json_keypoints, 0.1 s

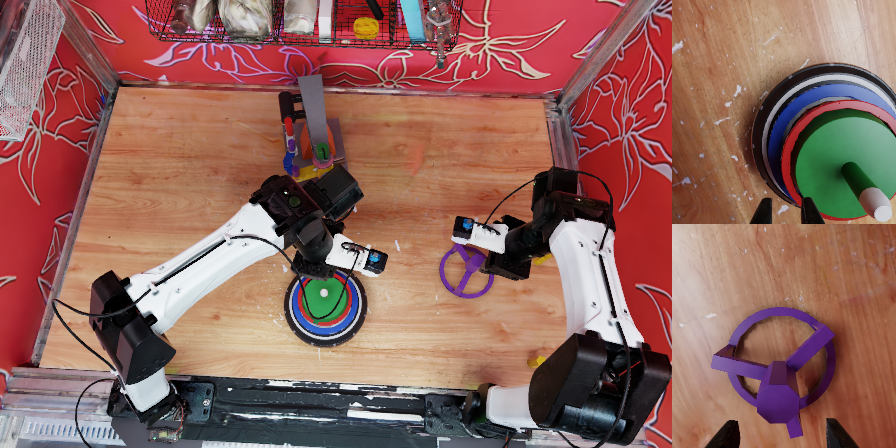R 286 -313 111, 6 25 -96, 97 -25 0, 49. L 244 -14 150, -7 -25 -97, -96 26 0, 15. Camera 24 -38 890, 38 2 -93, 5 -100 -1
{"right": {"points": [278.6, -343.5, 226.4, 253.1, -304.2, 110.7, 319.8, -321.7, 110.5]}, "left": {"points": [252.0, 15.2, 266.4, 227.4, -9.8, 150.4, 260.7, -19.0, 150.4]}}

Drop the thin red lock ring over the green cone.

{"right": {"points": [278.6, -343.7, 226.4, 253.3, -304.4, 110.7, 319.6, -321.9, 110.5]}, "left": {"points": [253.4, 13.8, 277.5, 228.3, -10.7, 161.4, 261.5, -19.8, 161.3]}}
